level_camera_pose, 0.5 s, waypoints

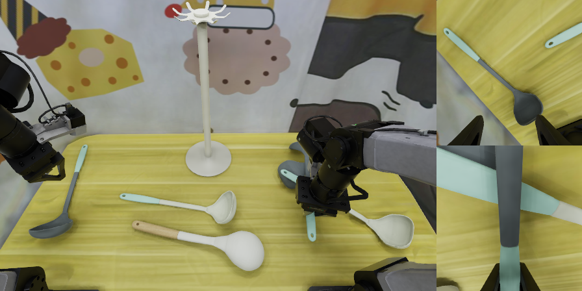R 219 503 241, -1 100 1, 98 1 -21, 20. L -359 391 288, -3 98 18, 77 14 -63, 60. Camera 552, 0 75 67, 100 0 0
R555626310499600501598501479020 L410598322497598518577514437060

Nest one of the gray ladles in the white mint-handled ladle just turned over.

R549611307487599506598514485000 L417598322510598519579504439060
